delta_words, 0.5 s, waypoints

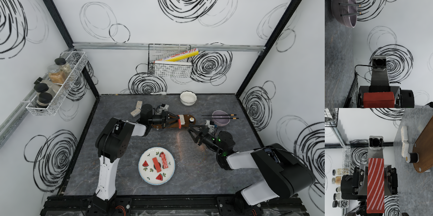R 162 644 394, -74 6 67, 2 100 -6, 43. L 92 645 456, 100 3 5, 3 -100 5, 24. Camera 800, 1 77 64, 100 -1 0

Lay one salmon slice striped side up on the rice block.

R left 4 up 14 near 7 tipaway 4 ccw 2 tipleft 1 open 1 L right 3 up 15 near 2 tipaway 3 cw 3 tipright 2 close 11
